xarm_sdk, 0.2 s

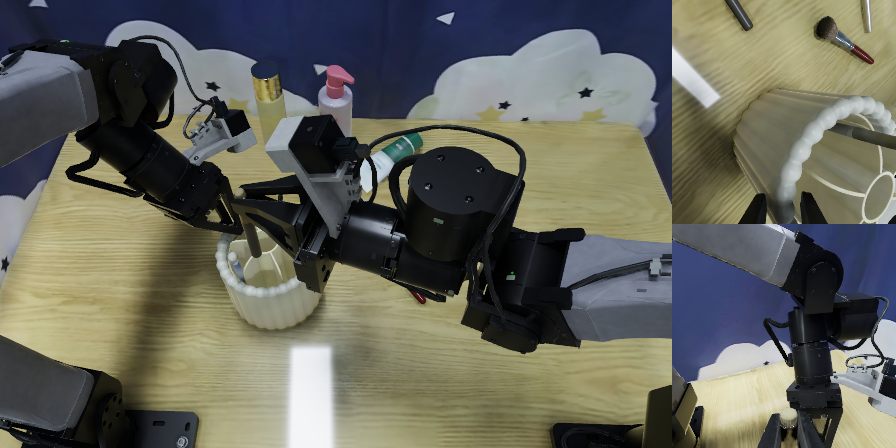R 168 124 269, 33 94 -4, 94 -33 -1, 12. L 240 183 117, -8 -54 -84, -50 -71 50, 24. Camera -73 36 616, 53 2 -85, 3 -100 -1
right.set_servo_cartesian([168.5, 124.0, 269.2, -163.6, -87.5, 54.5])
right.set_gripper_position(107)
left.set_servo_cartesian([239.6, 183.2, 117.1, 149.2, -12.1, -28.3])
left.set_gripper_position(219)

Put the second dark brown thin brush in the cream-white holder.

right.set_servo_cartesian([167.0, 124.9, 233.1, -170.0, -87.1, 60.8])
right.set_gripper_position(69)
left.set_servo_cartesian([239.4, 184.2, 115.1, 149.5, -11.5, -28.4])
left.set_gripper_position(181)
